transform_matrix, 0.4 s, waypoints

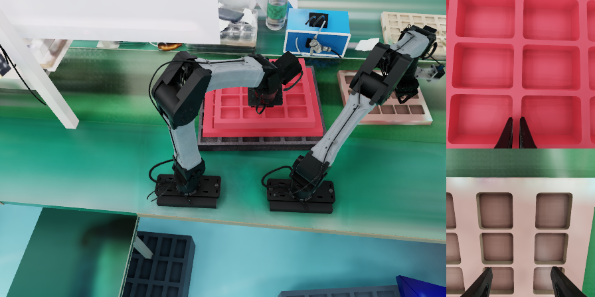R 373 -530 55, 2 -25 -97, -100 -3 -1, 66. L 268 -53 118, 46 1 -89, 4 -100 1, 9. Camera -411 0 899, 53 7 -84, 7 -100 -4
right matrix: 0.030 -0.999 0.017 0.373 -0.968 -0.034 -0.249 -0.530 0.249 -0.009 -0.968 0.055; gripper: 0.066
left matrix: 0.888 0.043 0.458 0.268 0.042 -0.999 0.013 -0.053 0.458 0.008 -0.889 0.118; gripper: 0.009

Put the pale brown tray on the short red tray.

right matrix: 0.026 -1.000 0.009 0.372 -0.966 -0.028 -0.256 -0.533 0.256 -0.002 -0.967 0.054
left matrix: 0.879 0.056 0.474 0.270 0.047 -0.998 0.032 -0.050 0.475 -0.005 -0.880 0.119; gripper: 0.000
